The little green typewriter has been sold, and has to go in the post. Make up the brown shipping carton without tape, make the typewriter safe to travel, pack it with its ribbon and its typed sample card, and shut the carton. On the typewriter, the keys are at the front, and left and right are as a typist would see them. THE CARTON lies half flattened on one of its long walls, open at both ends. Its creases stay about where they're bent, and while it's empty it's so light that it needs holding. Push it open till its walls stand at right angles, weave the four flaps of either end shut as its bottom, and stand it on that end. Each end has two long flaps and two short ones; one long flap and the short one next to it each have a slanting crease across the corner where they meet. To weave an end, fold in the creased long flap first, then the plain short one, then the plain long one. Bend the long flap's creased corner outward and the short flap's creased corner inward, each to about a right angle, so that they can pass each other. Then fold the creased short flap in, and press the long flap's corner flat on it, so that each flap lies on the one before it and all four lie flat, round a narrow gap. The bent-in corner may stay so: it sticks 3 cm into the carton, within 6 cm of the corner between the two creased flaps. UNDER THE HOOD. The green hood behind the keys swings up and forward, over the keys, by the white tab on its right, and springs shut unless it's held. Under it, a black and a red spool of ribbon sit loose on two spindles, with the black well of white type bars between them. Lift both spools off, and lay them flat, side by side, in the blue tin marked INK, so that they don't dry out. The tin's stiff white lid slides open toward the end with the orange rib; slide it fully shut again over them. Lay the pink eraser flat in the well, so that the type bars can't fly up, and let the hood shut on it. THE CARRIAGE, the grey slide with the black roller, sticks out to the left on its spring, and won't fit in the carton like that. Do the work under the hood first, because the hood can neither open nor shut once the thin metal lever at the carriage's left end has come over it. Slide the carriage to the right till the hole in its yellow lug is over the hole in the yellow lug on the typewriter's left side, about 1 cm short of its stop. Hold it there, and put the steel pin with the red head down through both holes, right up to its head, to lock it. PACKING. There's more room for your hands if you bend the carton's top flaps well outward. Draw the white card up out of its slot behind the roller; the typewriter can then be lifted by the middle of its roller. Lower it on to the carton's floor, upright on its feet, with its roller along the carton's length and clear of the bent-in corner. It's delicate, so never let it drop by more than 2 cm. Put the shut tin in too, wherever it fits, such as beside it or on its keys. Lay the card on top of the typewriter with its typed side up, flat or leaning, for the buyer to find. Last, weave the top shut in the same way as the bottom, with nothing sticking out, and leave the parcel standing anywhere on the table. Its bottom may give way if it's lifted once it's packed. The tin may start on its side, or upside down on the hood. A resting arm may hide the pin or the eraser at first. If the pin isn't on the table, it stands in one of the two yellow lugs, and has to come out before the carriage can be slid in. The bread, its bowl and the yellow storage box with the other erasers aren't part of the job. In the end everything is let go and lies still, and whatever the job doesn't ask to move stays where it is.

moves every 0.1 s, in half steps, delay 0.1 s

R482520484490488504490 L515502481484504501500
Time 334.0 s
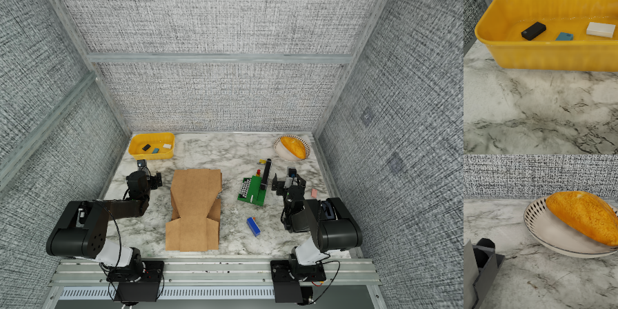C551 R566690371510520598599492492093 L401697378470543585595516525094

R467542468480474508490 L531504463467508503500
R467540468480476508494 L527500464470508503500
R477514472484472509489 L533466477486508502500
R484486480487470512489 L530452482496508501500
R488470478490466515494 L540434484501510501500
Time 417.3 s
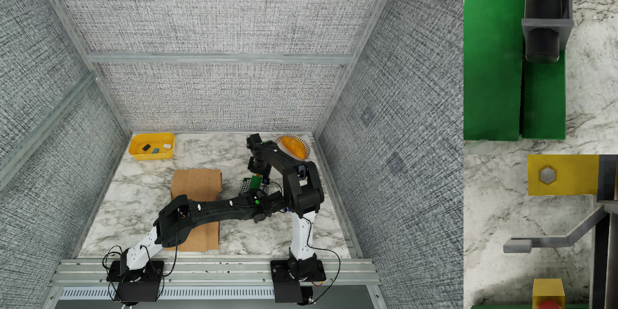C551 R537704385507597524596500472015 L534702344516580558596500473032

R497496503500500500495
R497496503501500501495
R497496503501500501495
R499496501501500501509
R499496501
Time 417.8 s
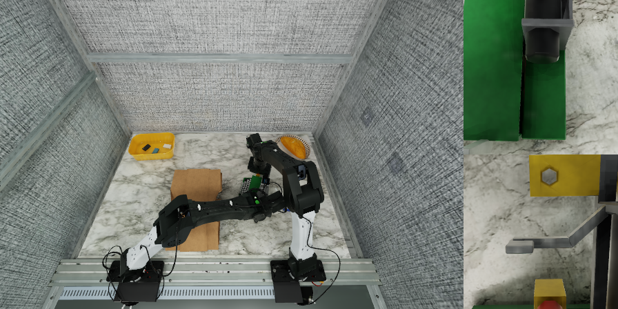C551 R537704385506597524596501472014 L534702344516580558596500473032

R497484503
R497472506
R498468504
R500472500
R501478499
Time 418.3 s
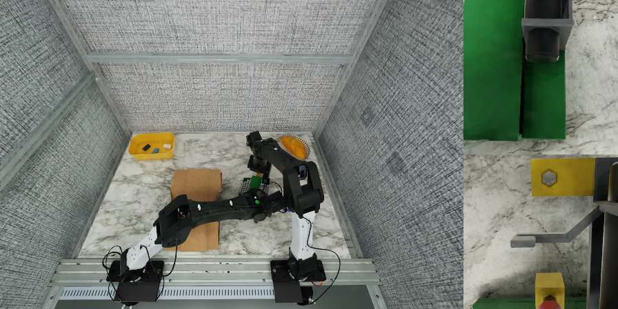C551 R537701385507597523596500472014 L534702344516580558596500473032

R500478497
R500478497
R502476496
R500466500
R499458501
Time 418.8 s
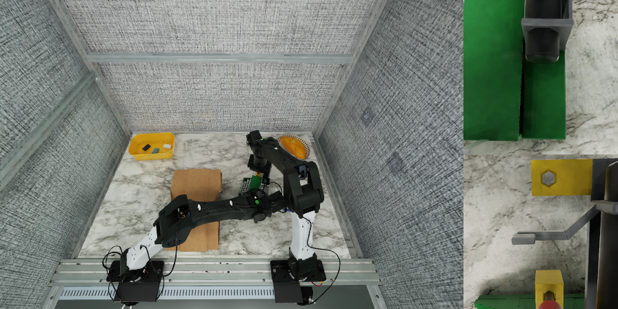C551 R537701385507597523596500472015 L534702344516580558596500473032

R500458503
R500468500
R502480496
R502482496
R500482497
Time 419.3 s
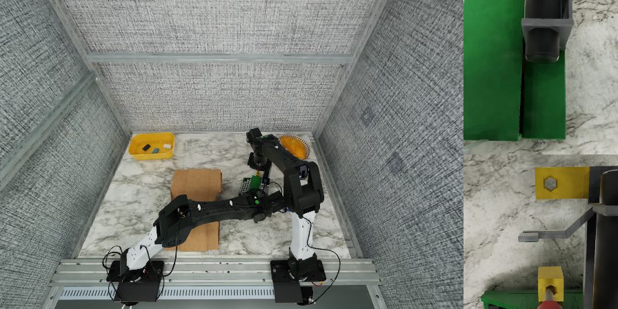C551 R537698385507597523596500472015 L534702344516580558596500473032

R500482497
R501482499
R501482499
R501488499
R501496499
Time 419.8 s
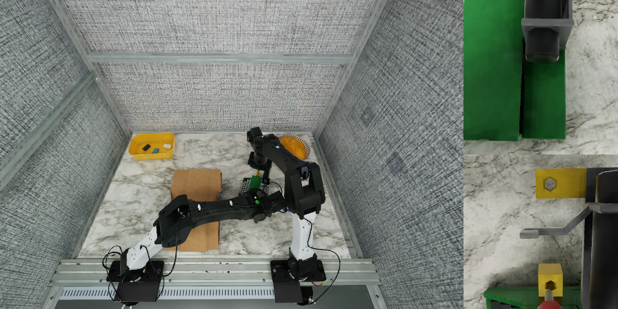C551 R537695385506597525596501472015 L534702344516580558596500473032

hold
R501506499
R501506499
R501506499
R501506499
R501506499
R500504497
R500506497
R500504497
R506502489490500495490 L503502509500504503500
R511498479482498492490 L504504519500506506500
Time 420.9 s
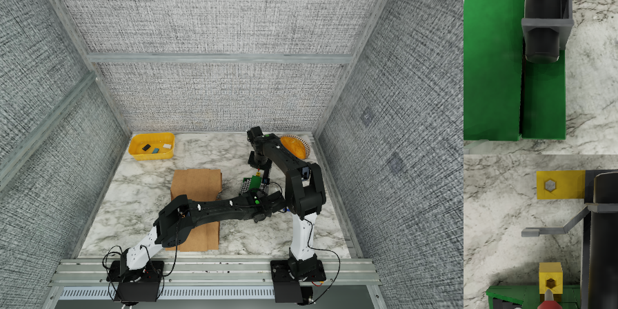C551 R537695385506597525596501472014 L534702344516580558596500473032

R511480503485498495490 L507504537500504506500
R509464536493496498490 L513508551498504504500
R512474557499498501490 L511524550496504507500
R515490557499500501490 L506538538494504511500
R516506546497500500490 L505542523494506511500
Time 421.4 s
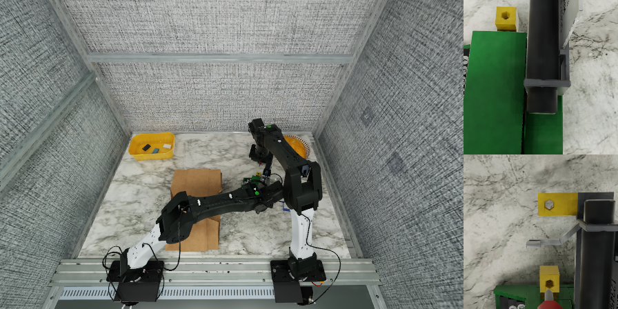C551 R539687392506597524596501472014 L536699354517578560596499474032

R512512539 L507538513493506510500
R506512527 L505532506493506507500
R502504517499498499490 L507530510494506505500
R503502509 L505532514494504505500
R503502506 L507532516494504505500
